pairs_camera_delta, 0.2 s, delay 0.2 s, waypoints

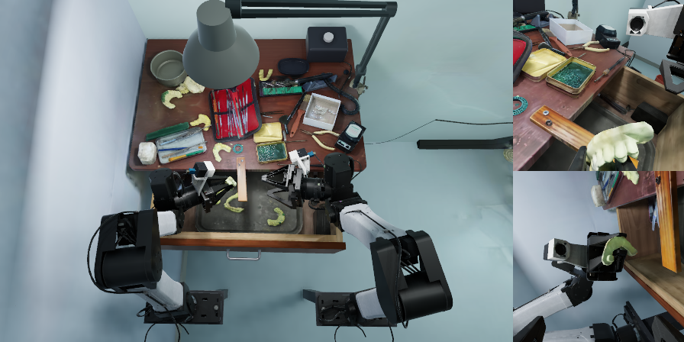R 34 40 826, -96 -5 26, 20 50 84, 85. L -81 34 895, 88 -33 34, 47 71 -52, 23. Camera 916, -1 -33 -94

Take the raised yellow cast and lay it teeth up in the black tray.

R: position x=+53 y=-7 z=-5 rotation rx=+8.3 ry=+16.2 rz=-2.4 grip=+1 | L: position x=-24 y=+29 z=+37 rotation rx=-8.9 ry=-17.3 rz=+2.8 grip=-23
